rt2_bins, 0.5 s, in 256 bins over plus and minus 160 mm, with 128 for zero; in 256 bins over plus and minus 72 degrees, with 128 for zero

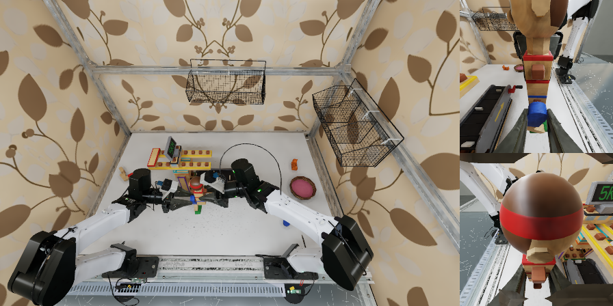R 201 25 240, 1 94 -34, 100 -1 -1, 31. L 201 79 202, 0 -99 -15, -100 0 0, 30. Camera -112 -76 867, 63 1 -78, 1 -100 0

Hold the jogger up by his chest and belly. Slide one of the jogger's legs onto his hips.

0 125 133 138 133 124 131 239 126 122 130 127 127 126 241
